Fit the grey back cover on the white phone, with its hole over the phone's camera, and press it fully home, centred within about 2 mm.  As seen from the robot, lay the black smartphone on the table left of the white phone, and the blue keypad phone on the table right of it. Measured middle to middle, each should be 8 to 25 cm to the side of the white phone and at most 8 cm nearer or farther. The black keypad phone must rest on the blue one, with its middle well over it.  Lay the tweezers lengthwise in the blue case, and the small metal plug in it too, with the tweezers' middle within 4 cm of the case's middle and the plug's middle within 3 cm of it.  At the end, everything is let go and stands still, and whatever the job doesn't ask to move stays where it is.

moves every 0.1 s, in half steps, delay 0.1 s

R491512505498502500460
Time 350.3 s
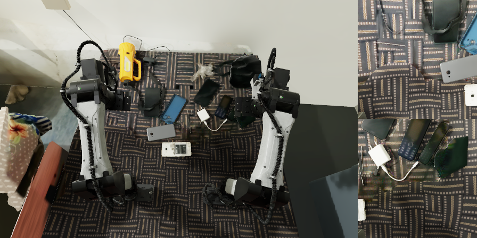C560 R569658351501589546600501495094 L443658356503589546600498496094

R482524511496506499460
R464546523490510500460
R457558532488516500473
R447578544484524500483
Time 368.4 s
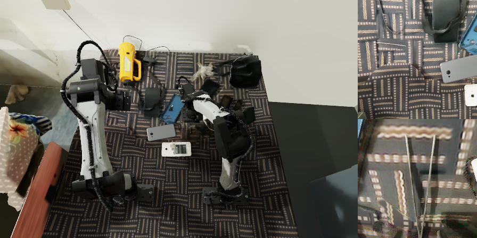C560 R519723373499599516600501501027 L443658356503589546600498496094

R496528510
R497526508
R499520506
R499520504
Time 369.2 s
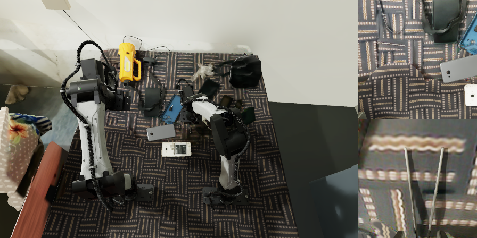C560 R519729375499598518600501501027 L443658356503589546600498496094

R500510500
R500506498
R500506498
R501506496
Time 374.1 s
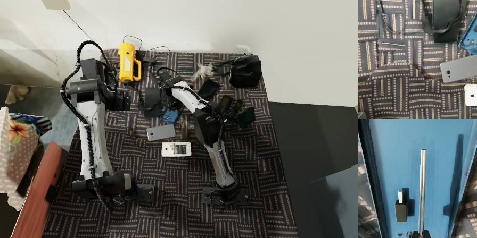C560 R497721389500599515589507455003 L443658356503589546600498496094

R513462506509508491498
R511462506509506491498
R509464505509504493498
R507470505509502495498
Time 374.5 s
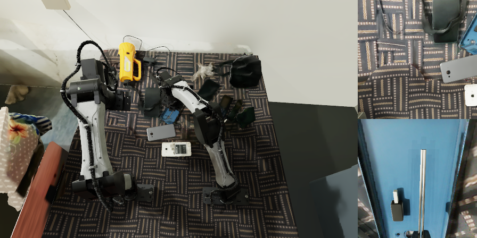C560 R498719390503599517588505453003 L443658356503589546600498496094

R506478503507502497498
R504478503
R499478504
R498480502
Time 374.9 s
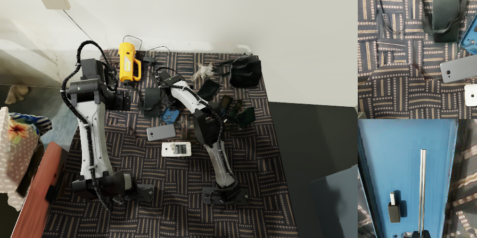C560 R499719390506598518588503452003 L443658356503589546600498496094

R495480503
R495484503
R498492502
hold
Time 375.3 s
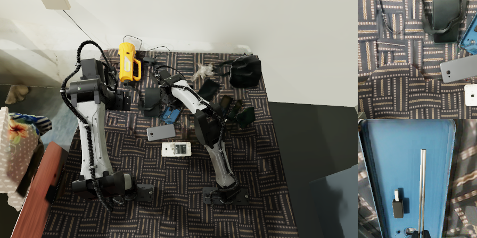C560 R499716390505598520588505452003 L443658356503589546600498496094

hold
R498504500
hold
R498504500
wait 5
R499516504
R501528508
R503530509
R505540507
R507546507
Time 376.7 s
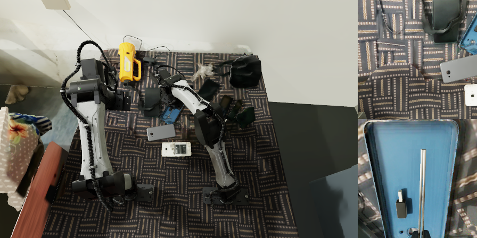C560 R498717391504598521587507452003 L443658356503589546600498496094

R507550507
R507550507
R508552503494498497498
R510556502492498497498
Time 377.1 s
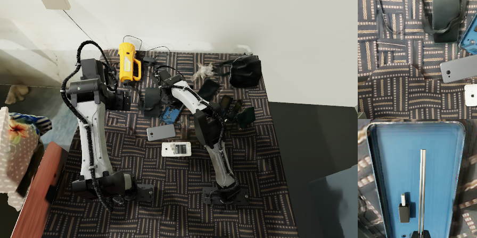C560 R498718392503597522587508452003 L443658356503589546600498496094

R510558504492498497498
R510560504492498497498
R510558502492498497498
R510558500491498495498
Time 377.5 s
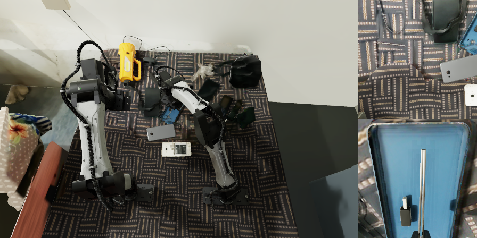C560 R498719392503597523588509452003 L443658356503589546600498496094

R510554500491500495498
R510552500491500495498
R512552500491500495498
R510552500491500495498
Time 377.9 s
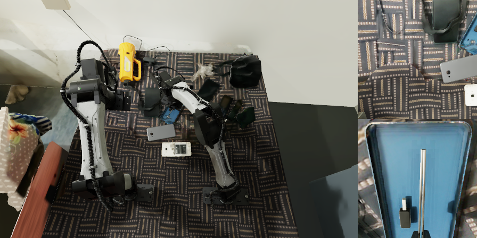C560 R498720392503597523588508452003 L443658356503589546600498496094

R510544500492500497498
R510528500
R506510499
hold
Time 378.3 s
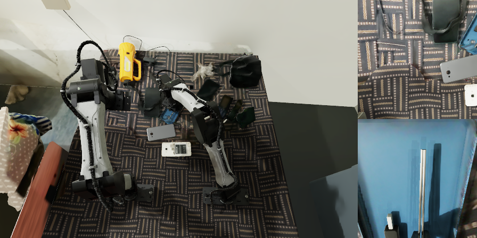C560 R499726392505598519588505452003 L443658356503589546600498496094

hold
R496498497
R497498495
R496498497
R496498497
R498498498
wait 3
